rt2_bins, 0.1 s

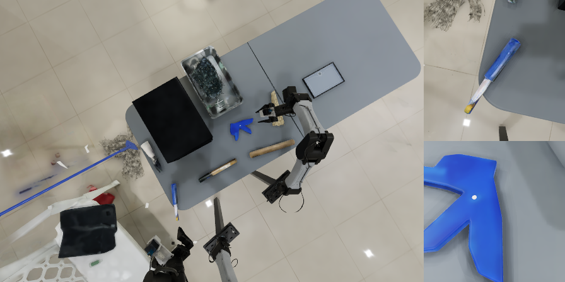R 395 -399 65, 38 68 -63, 87 -49 0, 55. L 277 278 319, 48 1 -88, 1 -100 0, 95. Camera 439 -65 960, 3 -4 -100, -66 -75 1

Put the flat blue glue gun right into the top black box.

0 128 135 118 132 129 129 109 128 128 128 128 128 128 0
